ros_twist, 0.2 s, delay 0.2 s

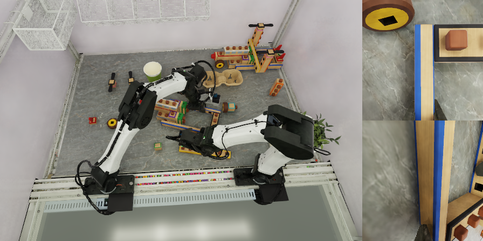R 183 -109 29, 58 -14 -80, 76 -28 59, 0. L 329 -114 19, -17 -48 -86, -94 33 0, 16. Camera -163 7 844, 47 -1 -88, -6 -100 -2

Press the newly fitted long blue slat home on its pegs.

right_twist: {linear: {x: 0.000, y: 0.000, z: 0.000}, angular: {x: 0.00, y: 0.00, z: 0.00}}
right_gripper: {position: 0.000}
left_twist: {linear: {x: 0.000, y: 0.000, z: 0.000}, angular: {x: 0.00, y: 0.00, z: 0.00}}
left_gripper: {position: 0.000}
